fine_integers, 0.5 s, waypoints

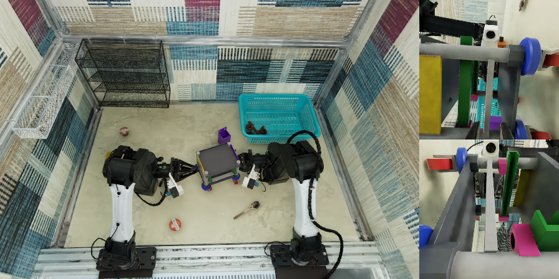R 342 -75 78, -4 100 0, 1 0 100, 6. L 315 75 76, 3 -100 -2, -7 1 -100, 19. Camera -168 33 982, 57 -3 -82, -2 -100 1
34245,-7544,7799,362,-21961,-21959,567,31478,7453,7613,1139,-22191,21842,1907

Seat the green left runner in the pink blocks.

34265,-7544,7802,355,-21968,-21968,0,30025,2930,7698,-638,-21788,21632,1788
